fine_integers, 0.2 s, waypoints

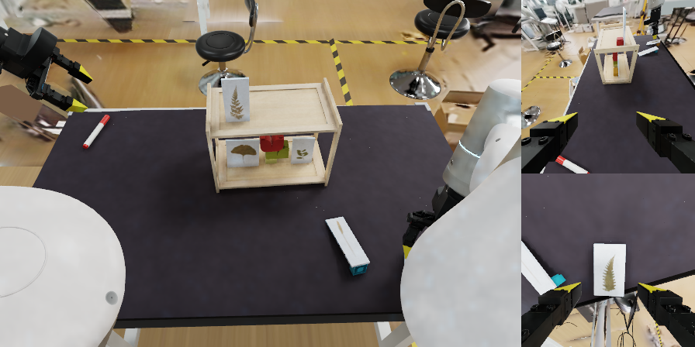R 444 -339 73, -30 14 -94, -39 -92 -1, 86. L 770 415 274, 19 -56 -81, -98 -12 -14, 86. Camera 136 27 740, 64 -1 -77, -2 -100 0
44354,-33886,7262,-29598,5948,5053,8618,76970,41531,27363,20058,-18500,7838,8622

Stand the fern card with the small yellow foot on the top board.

44368,-34195,7256,-29609,5998,5054,8683,76961,41516,27356,20056,-18502,7836,8699
